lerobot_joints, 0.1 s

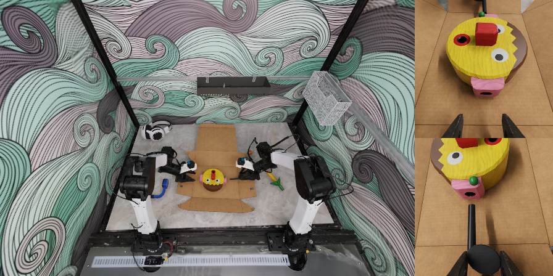R joints 11 108 64 -39 -43 -69, 311 -124 46, -6 68 -73, 99 -7 -14, 33. L joints -3 111 61 -39 54 87, 311 145 45, -5 -80 -59, -100 4 3, 40. Camera -128 62 890, 65 0 -76, -1 -100 -1
{"right_j1.pos": 11.4, "right_j2.pos": 108.5, "right_j3.pos": 63.5, "right_j4.pos": -39.3, "right_j5.pos": -42.9, "right_j6.pos": -69.4, "right_grip.pos": 37, "left_j1.pos": -3.5, "left_j2.pos": 110.9, "left_j3.pos": 60.8, "left_j4.pos": -39.0, "left_j5.pos": 53.6, "left_j6.pos": 87.0, "left_grip.pos": 46}

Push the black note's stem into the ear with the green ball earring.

{"right_j1.pos": 12.3, "right_j2.pos": 108.2, "right_j3.pos": 63.7, "right_j4.pos": -38.5, "right_j5.pos": -42.1, "right_j6.pos": -69.6, "right_grip.pos": 0, "left_j1.pos": -3.5, "left_j2.pos": 110.9, "left_j3.pos": 60.8, "left_j4.pos": -39.0, "left_j5.pos": 53.6, "left_j6.pos": 87.0, "left_grip.pos": 46}
